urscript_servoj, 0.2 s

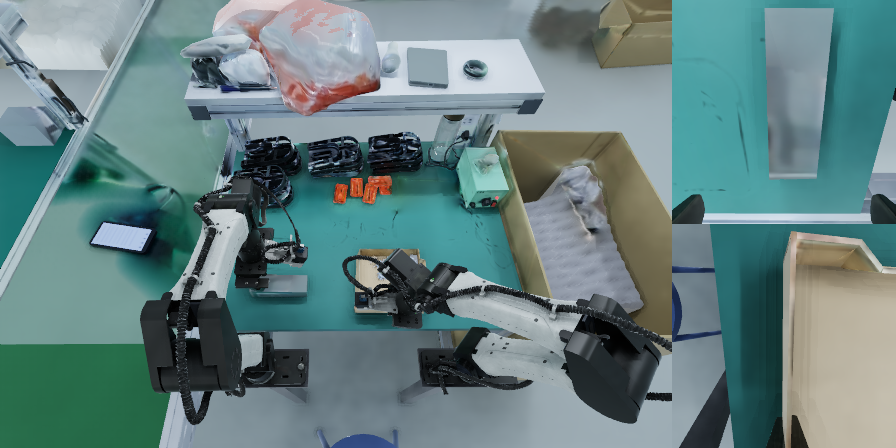R joints 48 66 28 -38 -5 -40, 123 -71 35, 10 24 -97, 99 -4 9, 2. L joints 1 75 55 -70 1 91, 199 232 115, -1 -2 -100, -100 0 1, 92. Camera -119 50 844, 51 1 -86, 0 -100 -2
servoj([0.8421, 1.1447, 0.4869, -0.6666, -0.0842, -0.6928]) # right
rq_move(250) # right
servoj([0.0235, 1.3068, 0.9530, -1.2279, 0.0189, 1.5956]) # left
rq_move(5) # left

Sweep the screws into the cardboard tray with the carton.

servoj([0.8315, 1.1839, 0.4365, -0.4889, -0.1538, -0.7377]) # right
rq_move(255) # right
servoj([0.0201, 1.3071, 0.9560, -1.2293, 0.0190, 1.5940]) # left
rq_move(3) # left
